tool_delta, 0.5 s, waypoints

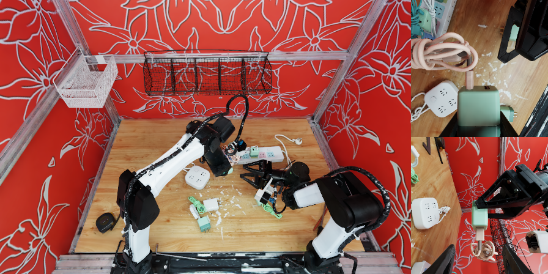R 141 692 417, -98 -6 18, 7 -99 8, 58. L 53 679 420, 29 95 11, 42 -3 -91, 41. Camera 880, -1 76 65, 100 1 0

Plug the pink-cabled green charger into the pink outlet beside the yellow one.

R501502558499504498499 L500500500500500500459
